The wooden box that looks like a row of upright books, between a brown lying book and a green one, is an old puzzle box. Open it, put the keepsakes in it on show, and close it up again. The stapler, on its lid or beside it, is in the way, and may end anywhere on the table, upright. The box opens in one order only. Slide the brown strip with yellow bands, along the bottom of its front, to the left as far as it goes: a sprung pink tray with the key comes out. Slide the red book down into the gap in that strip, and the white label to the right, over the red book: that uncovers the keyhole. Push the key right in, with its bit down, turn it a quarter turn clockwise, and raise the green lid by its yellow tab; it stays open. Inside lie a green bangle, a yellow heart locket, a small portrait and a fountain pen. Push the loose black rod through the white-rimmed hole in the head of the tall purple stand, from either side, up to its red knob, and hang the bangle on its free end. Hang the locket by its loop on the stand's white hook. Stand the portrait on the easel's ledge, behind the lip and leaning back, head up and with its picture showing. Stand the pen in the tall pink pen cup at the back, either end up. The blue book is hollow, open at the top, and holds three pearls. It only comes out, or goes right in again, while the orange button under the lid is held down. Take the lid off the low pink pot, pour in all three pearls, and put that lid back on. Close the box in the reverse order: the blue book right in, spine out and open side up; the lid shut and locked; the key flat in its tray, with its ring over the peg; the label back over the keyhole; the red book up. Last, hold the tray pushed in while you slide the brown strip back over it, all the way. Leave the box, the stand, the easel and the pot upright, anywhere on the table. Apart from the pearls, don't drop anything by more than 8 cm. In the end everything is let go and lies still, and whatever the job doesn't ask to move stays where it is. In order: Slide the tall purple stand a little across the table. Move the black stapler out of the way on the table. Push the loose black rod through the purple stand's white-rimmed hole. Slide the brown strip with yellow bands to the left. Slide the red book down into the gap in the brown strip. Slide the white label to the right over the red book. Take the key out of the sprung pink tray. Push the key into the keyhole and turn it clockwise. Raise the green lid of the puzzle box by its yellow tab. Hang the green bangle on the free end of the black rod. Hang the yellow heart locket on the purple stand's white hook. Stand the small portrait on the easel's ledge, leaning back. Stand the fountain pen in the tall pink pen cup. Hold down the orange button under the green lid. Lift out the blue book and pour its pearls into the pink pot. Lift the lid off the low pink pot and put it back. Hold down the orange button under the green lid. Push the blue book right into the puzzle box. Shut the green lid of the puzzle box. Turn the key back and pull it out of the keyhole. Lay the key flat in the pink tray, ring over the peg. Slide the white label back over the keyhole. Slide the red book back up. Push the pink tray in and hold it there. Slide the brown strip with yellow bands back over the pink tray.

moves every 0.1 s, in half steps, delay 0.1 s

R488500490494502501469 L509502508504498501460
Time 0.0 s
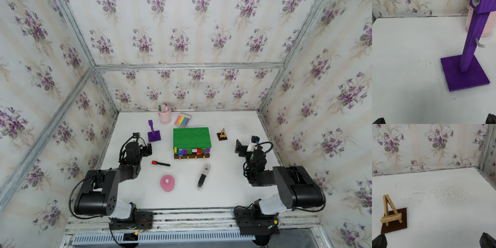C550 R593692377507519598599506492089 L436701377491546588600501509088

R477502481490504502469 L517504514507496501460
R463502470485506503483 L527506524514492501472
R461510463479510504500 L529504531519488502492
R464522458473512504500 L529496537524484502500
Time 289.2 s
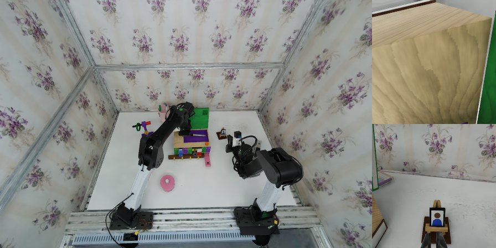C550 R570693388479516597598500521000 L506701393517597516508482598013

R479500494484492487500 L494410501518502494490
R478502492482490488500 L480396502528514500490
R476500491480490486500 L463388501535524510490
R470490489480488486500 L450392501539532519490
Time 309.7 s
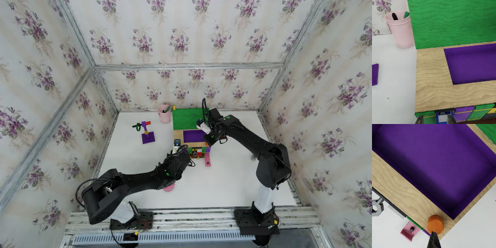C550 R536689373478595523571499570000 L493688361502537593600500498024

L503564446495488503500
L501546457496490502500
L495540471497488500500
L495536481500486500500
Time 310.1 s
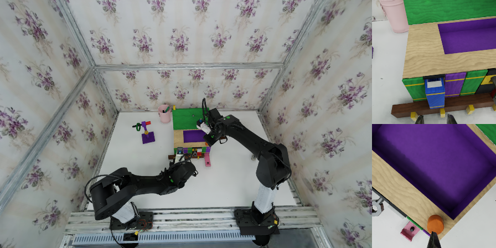C550 R536689373478595523571499570000 L496698354500541591600501499024

L498542480499488502500
L498534480499490502500
L494514498503492500500
L490500512506492499500
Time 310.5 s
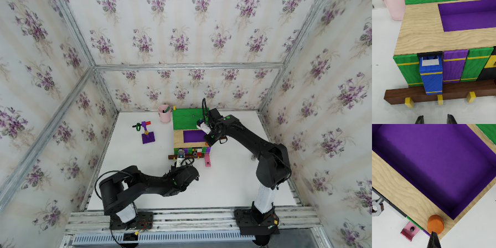C550 R536689373478595523571499570000 L497705352498544590600502501024

L489496520507492501500
L491494521504494501500
L491494521504496501500
L496492515
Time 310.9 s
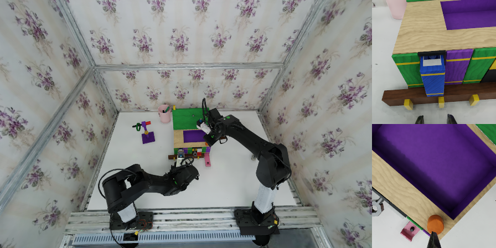C550 R536689373478595523571499570000 L496705354497543590600501503024

L500492516
L500494516
L499494514
L501492511
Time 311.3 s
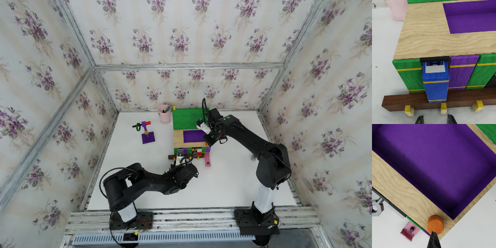C550 R536689373478595523571499570000 L496706356497543590600501503024

L502490507
L503490505
L501490506
L501492506
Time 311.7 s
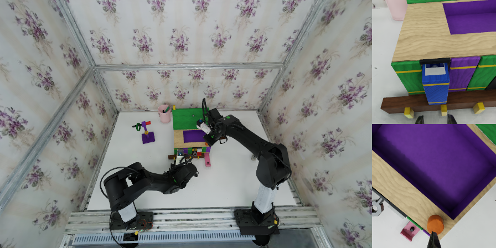C550 R536689373478595523571499570000 L496706356497543590600501502024

L501490506
L501492506
L500490503
L500490503
L499490504
L499490504
L500490503
L499490504
L500490503
L500490503
L499490504
L499490504
L499490504
L499490504
L500490503
L500490503
L500490503
L500490503
L500490503
L500492503
L499494502
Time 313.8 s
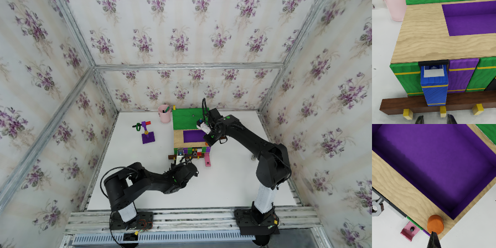C550 R536689373478595523571499570000 L497705356498543590600501502024

L496496502
L496496502502498501516
L497496500502498501516
L497496500502496501509
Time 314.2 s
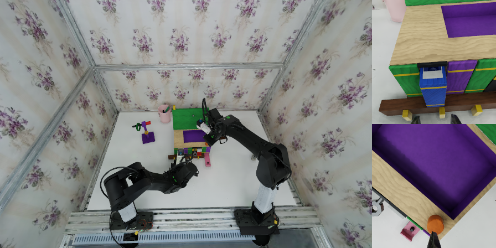C550 R536689373478595523571499570000 L497705357498543590600501502039

L497496500
L494498501
L494500498
L494502498
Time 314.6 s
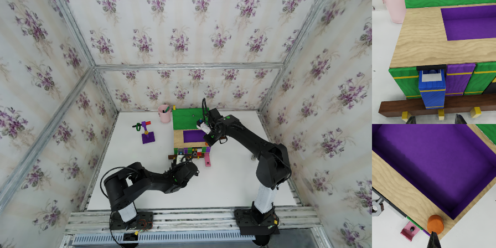C550 R536689373478595523571499570000 L497705357497542591600501503039

L494502498
L494502498
L494502498
L494502498
L496502499
L497502497
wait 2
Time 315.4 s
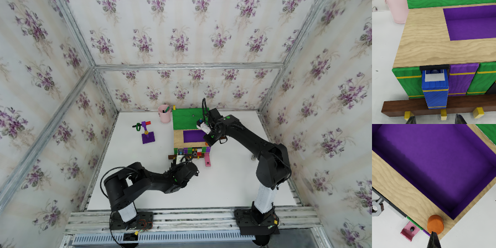C550 R536689373478595523571499570000 L496705357496542591600502504039

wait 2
R500504503498498499500 L502502501
R500508503 L501502506
R499518504494496498500 L500504513
R498528509493494497500 L502504520
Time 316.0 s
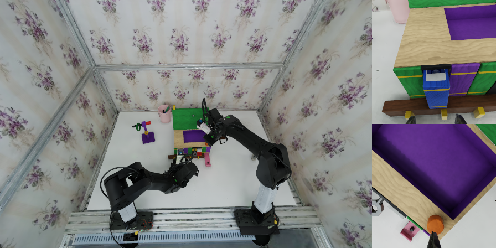C550 R536689373478595523571499570000 L496705357495542591600502504039

R499536507491494495500 L503504528
R499536504491496495500 L506502531
R500526503493498497500 L510502526501506498500
R502524501494498498500 L511502522500508497500
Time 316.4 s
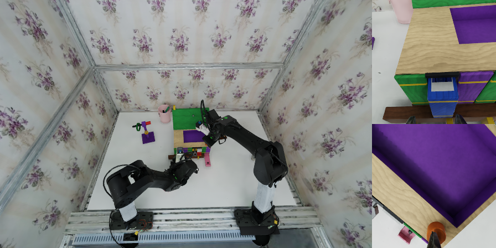C550 R535693373480596520570500572000 L495706361493542591600503507039

R502530501493498497500 L513500518500508497500
R503536500491498495500 L514500521500506497500
R503536500491500495500 L513500518500506497500
R503538500490500497500 L513502516500506497500
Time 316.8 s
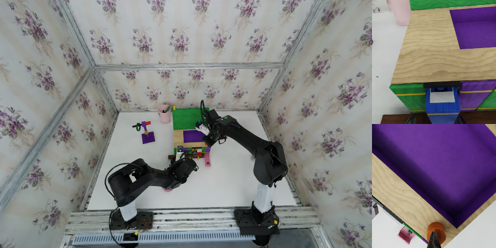C550 R535693373480596519569500572000 L495706363493542591600503506039

R503538500490500497500 L510502513500506497500
R503538500490500497500 L511502512500506497500
R503536500491500495500 L511500509500506497500
R503534500491500495500 L512498507501506496500
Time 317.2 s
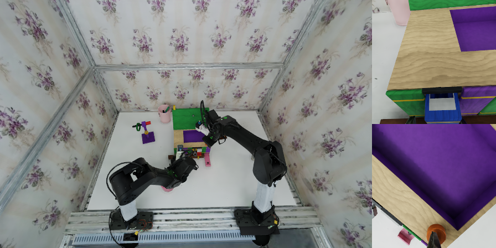C550 R535694373480596518569501572000 L495707364493542591600504506039

R503532500491500495500 L512498507501506496500
R503532500491500495500 L512500507501506496500
R503532500491500495500 L511500506498506496500
R504530498493500497500 L509502505498506496500
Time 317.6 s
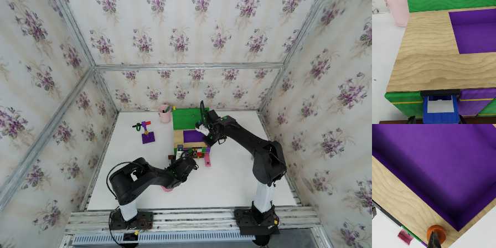C550 R535694373480596518569501572000 L495706364494541591600503506039

R503530500493500497500 L509502505
R503530500493500497500 L509502505
R503530500493500497500 L509500505
R504530498493500497500 L509500505
R503530500493500497500 L509500505
R503530500493500497500 L509500505
R503530500493500497500 L509500505
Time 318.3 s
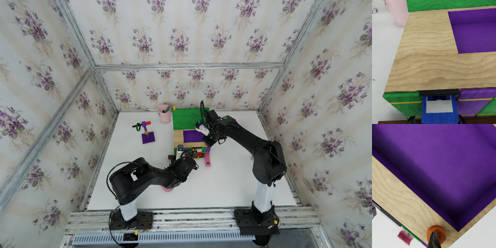C550 R535694373480596518569501572000 L496706364495542591600502505039

R503530500493500497500 L506500505
R504530498493500497500 L505500504
R503530500493500497500 L503498503
R503530500494500495500
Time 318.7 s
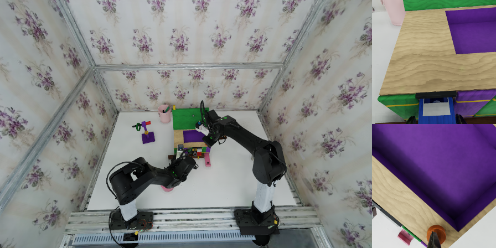C550 R535694373480596518569501572000 L496707364496542591600501504039

R503530500494500495500
R504530498494500495500
R503530500494500495500
R503530500494500495500
R503530500494500495500
R503530500494500495500
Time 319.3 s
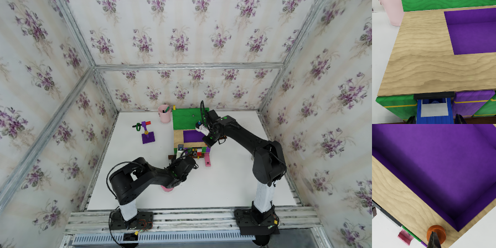C550 R535694373480596518569501572000 L496706364497542591600501503039

R503530500494500495500
R504530498494500495500 L500502500500500500460
R503530500494500495500 L500502500500500500460
R503530500494500495500 L500502500499500502477
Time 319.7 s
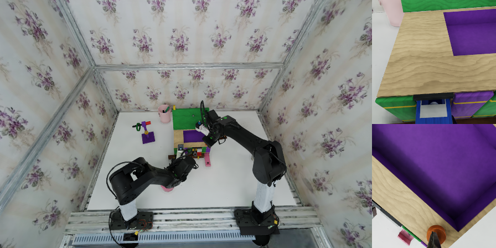C550 R535694373480596518569501572000 L496706364497542591600501503024

R504530498494500495500 L500502500502498501477
R504530498494500495500 L498502499502498501477
R503530500494500495500
R503530500494500495500
R503530500494500495500
R504530498494500495500
R504530498494500495500
R504530498494500495500
R503530500494500495500
R503530500494500495500
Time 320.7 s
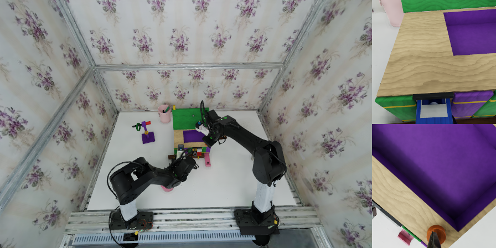C550 R535694373480596518569501572000 L496706364496541591600501503024

R504530498494500495500
R504530498494500495500
R504530498494500495500 L500500497
R504530498494500495500 L499500494
R503530500494500495500 L499500486
R504530498494500495500 L499500479
R503530500494500495500 L497502459
R503530500494500495500 L497502441
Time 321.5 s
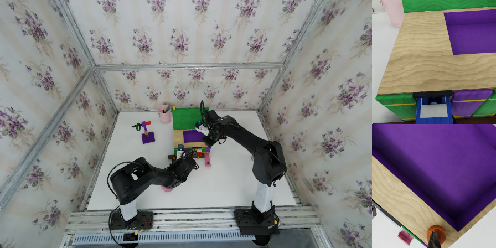C550 R535694373480596518569501572000 L497706363496540591600501504024

R503530500494500495500 L495500427
R503530500494500495500 L494500421
R504530498494500495500 L494500421
R503530500494500495500 L494498421
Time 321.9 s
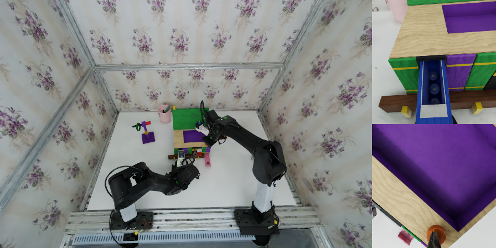C550 R535694373480596518569501572000 L497707353495540592600502504024

R504530498494500495500 L491484418
R504530498494500495500 L487468417496502499490
R503530500494500495500 L464458440493506497490
R503530500494500495500 L437452467493506497490
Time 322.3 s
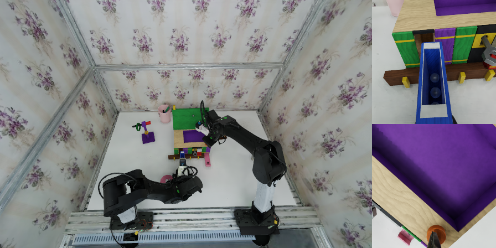C550 R535694373480596518569501572000 L498702340501542591600499499024

R504530498494500495500 L423456484490508497490
R504530498494500495500 L428466488486514499490
R503530500494500495500 L438474488483520499490
R503530500494500495500 L440482485480524499490
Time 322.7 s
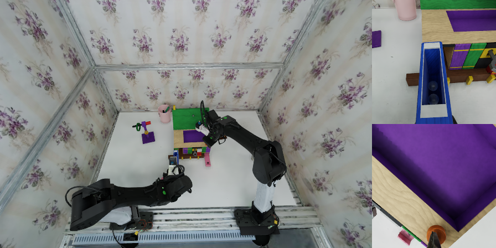C550 R535694373480596518569501572000 L488694339506544590600492497024

R504522498495500496500 L442490486479526501490
R504512498 L444494483477530502490
R503490497502502501500 L448502481477532502490
R503468497507502503500 L451510478477534502490
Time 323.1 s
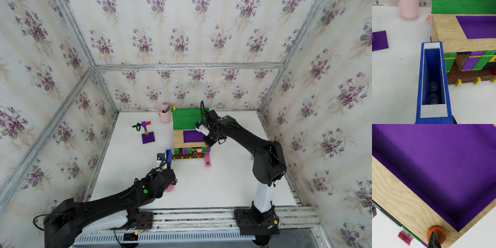C550 R535694373479596518569501572000 L476689340515549586599486491024

R489450486511506506500 L456516475476536501490
R474436471515508507500 L459518472477538500490
R456456456509510505500 L476518473478536498490
R443472444506510502500 L491520472483536496490
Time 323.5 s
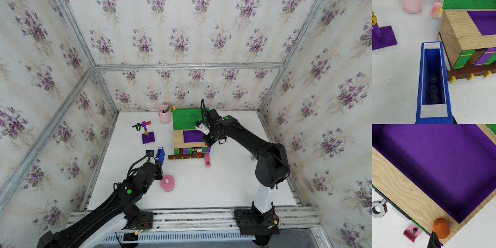C550 R530688369477595522570500571000 L465688340522555580598484485024

R438488443501512498500 L504518473485534496490
R460496460501514498500 L509512476490528497490
R463496463503516497500 L508504478494526495490
R461500459501518496500 L504500483495524493490
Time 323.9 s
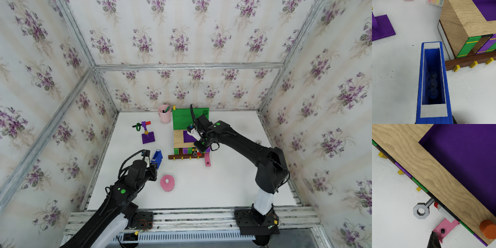C550 R521688361477595522571501570000 L463692338527561574596483479024

R452500454501518496500 L496494486496522492490
R460500460500514497500 L503492487499520492490
R461504463498514496500 L507488485499522492490
R458506463499516494500 L506482487500522490490
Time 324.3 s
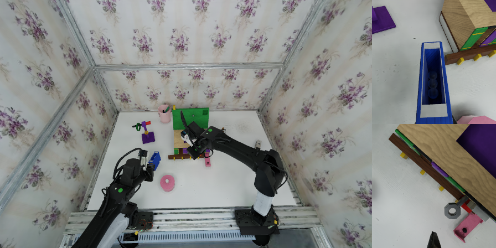C550 R512689352479595521574501567000 L459694337531564570595480477024

R447506457499516494500 L498480490500522490490
R455500464501514496500 L506474492503520490490
R456498465500516497500 L506470492506524489490
R455500466501518496500 L502472491502526488490
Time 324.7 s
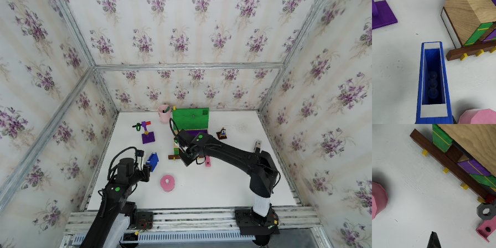C550 R504691344481596520575501566000 L456693337534565568594478475024

R446502459499518494500 L489474491500526487490
R456502465501514496500 L502474491502526488490
R459502462499514494500 L507474488504530488490
R458502463499516494500 L506472487504532488490
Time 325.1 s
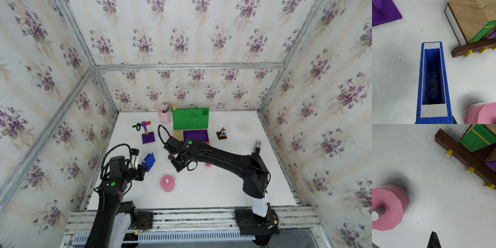C550 R495692337483597519578502563000 L451694337537567564593474473024

R446502459502516494500 L496470489503530487490
R461504466502512494500 L502470491504526488490
R463508460501512493500 L509472489506528487490
R466508465501514493500 L508474486506528487490
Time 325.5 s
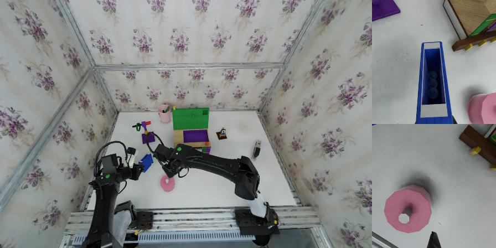C550 R486693329484597518579502561000 L446694337543570558590470469024

R460508470502516494500 L503470490507524485490
R465508470502514494500 L508470491507522485490
R485518480502510494500 L506470489507524485490
R499522494503510493500 L504470488505522484490
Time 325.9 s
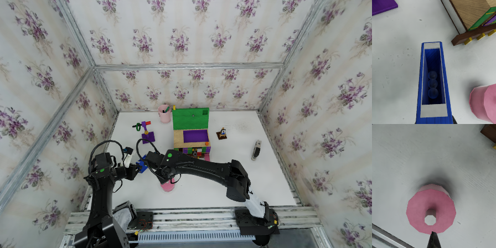C550 R478696323485598517582502557000 L442694336548570553587467464024

R506526505505508494500 L502470491505520484490
R507530508505506494500 L509470489505520484490
R507528508505506494500 L516470490507516485490
R502522510505504497500 L518470491507514485490
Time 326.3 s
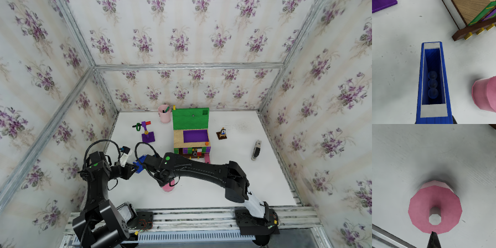C550 R479698322488598516583501556000 L438694336551571549585466461024

R502518510507504498500 L515470491505512484490
R505520509505504497500 L509468495505512481490
R505516509505504497500 L507468495505512481490
R502510510507504498500 L513470493507510482490
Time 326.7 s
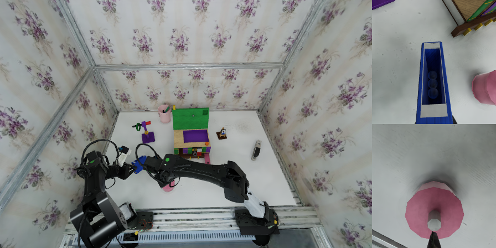C550 R479701322488598516583501556000 L436694336554571545583464458024

R502508510507504498500 L521468494508508483490
R505506509505504497500 L526468493508506483490
R505504509505504497500 L527468496508504483490
R505504509505502497500 L525468497507502482490
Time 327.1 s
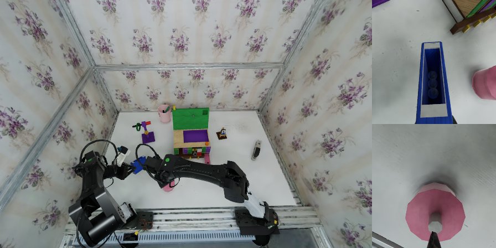C550 R479701322487598516583501556000 L436695335555571544582464456024

R505504509505502497500 L524468499507502482490
R505504509505502497500 L524468499507502482490
R507504508507502495500 L524468499507502482490
R505504507507502495500 L523468498507502482490
R505504507505502497500 L524468499507500482490
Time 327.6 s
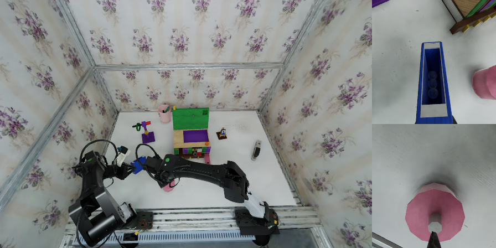C550 R479701323487598517583501556000 L436694335555571544582464456024

R504504508 L523472498507500485490
R505504507 L520476498507500485490
R505504507 L520476498506500487490
R505504507 L520476498506500487490
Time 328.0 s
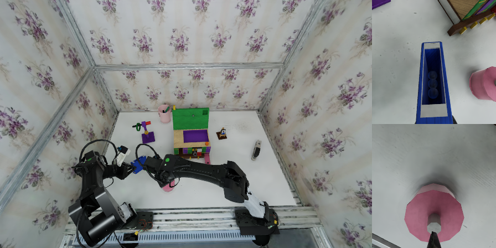C550 R479701323488598517583501555000 L436693335556570544581463455024

R505504507 L518476497506500487490
R505504507 L518476497506500487490
R505504507 L520476498506500487490
R505504507 L518476499506500487490
R505504507 L518476499506500487490
R505504504 L518476499506500487490
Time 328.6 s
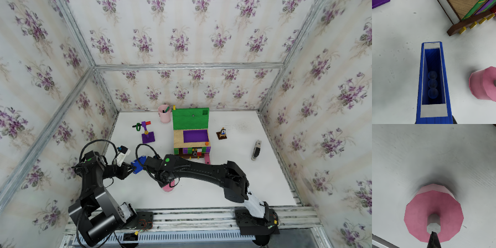C550 R479701323488598518583500555000 L436693335556570544581463455024

R505504504 L518476499506500487490
R505504504 L518476499507500488490
R505504504 L516478500506500489490
R505502504 L511482499506500492490
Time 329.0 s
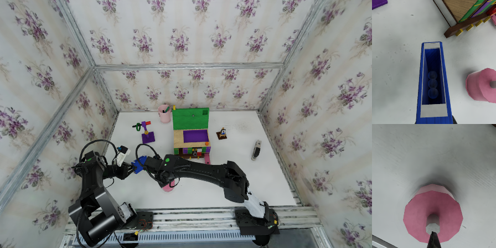C550 R479701323488598518583500555000 L438692335558568545580461455024

R503502503 L508486499505500494490
L507488501504500495490
L506488499
L506488499
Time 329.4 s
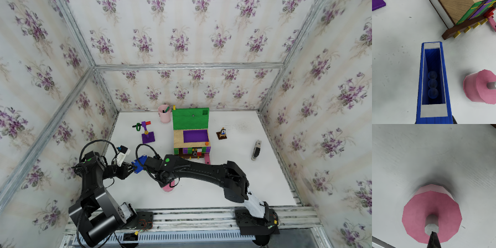C550 R480701323488598519583499555000 L438692335559567545580460455024

R502502501501502498540 L506488499
R502500501501502498540 L506490499
R500500500500500500525 L504490501
L504490501
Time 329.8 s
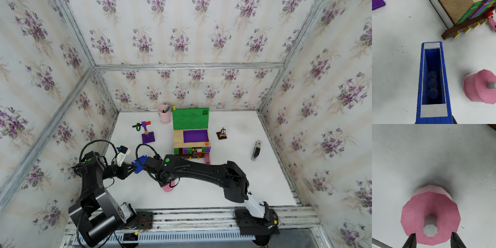C550 R480701324489597519584499555038 L438692335559567545580460455024

L504490501
L504490501
R498506499 L504490501
R498510499 L504490501
R497518497 L503492500
R494520498 L503494500
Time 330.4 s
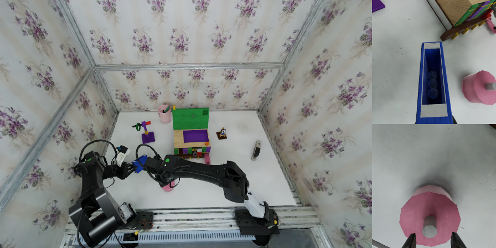C550 R480703324489598519584499555038 L438691335560566546579459454024

R491520498
R491522498
R494522498
R495522496
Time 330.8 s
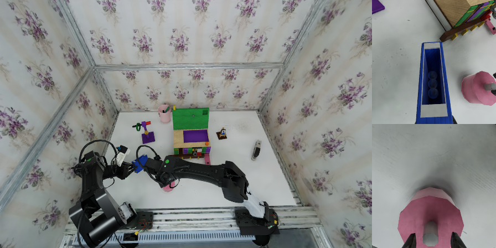C550 R480706324489597519584499555038 L439691335560566546579460454024

R495518496
R494516498
R495512496
R495508496
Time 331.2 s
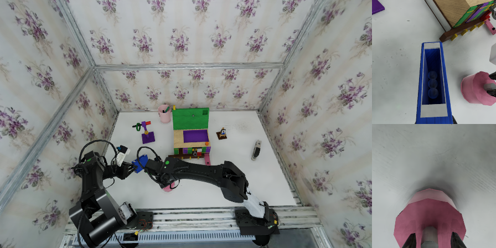C550 R480707324489597519584499555038 L439690335560565546579460454024

R495506496
R495504496
R497504495
R497504495
R498504496
R498504496
R498504496
R497502495
R498502496
R498502496
R498502496
R498502496
R498502496
R498502496
R498502496
R498502496
R498502496
R498502496
R497502497
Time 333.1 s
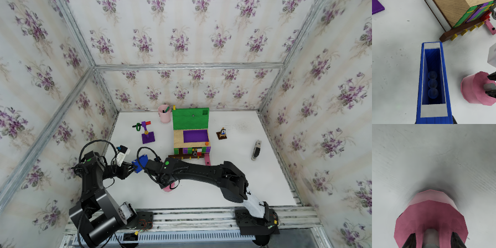C550 R479708323489597519584499555038 L439690335560565546579460454024

hold
hold
hold
hold
